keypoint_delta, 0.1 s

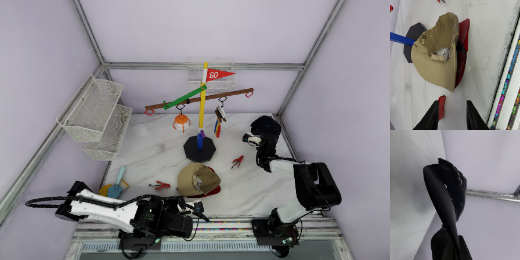R 407 738 569, 37 30 88, 9 -95 28, 4. L -42 725 205, 36 72 59, 24 54 -81, 34. Camera 885, 1 77 64, 100 -1 0

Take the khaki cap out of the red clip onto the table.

R500500500500496501500504499 L503510505503501497503495504
